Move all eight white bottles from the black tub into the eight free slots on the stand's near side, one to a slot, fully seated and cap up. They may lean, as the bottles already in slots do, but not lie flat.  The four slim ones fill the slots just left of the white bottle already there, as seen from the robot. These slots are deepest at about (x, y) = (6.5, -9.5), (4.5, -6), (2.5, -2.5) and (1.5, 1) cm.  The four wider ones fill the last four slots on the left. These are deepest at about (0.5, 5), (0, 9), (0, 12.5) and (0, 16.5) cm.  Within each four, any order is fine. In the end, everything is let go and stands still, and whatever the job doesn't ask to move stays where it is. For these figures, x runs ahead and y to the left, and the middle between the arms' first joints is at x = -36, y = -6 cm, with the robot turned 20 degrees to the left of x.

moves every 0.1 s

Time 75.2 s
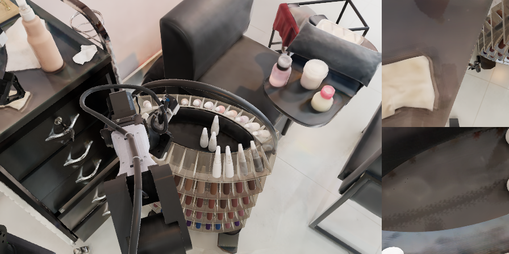C557 R484691367541578547580494440016 L401635363514589544595501468092

R506505502500503495500
R505504502500502496500
R504502501500501497500
R504500500
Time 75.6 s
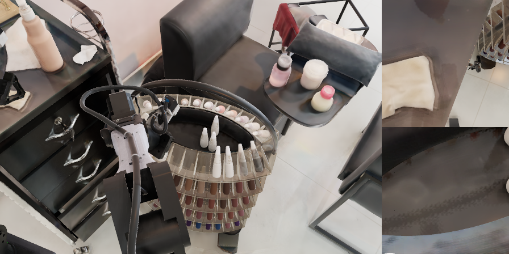C557 R484692367543577547579492440016 L401635363514589544595501468092

R505500500
R505500500
R504500500
R504500500
R504501500
R503501500
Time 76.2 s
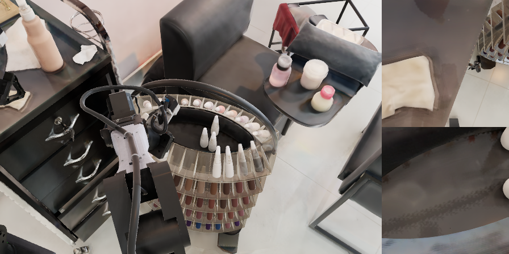C557 R485692368544577547579491439016 L401635363514589544595501468092

R502502500
R502502500
R501502499
hold
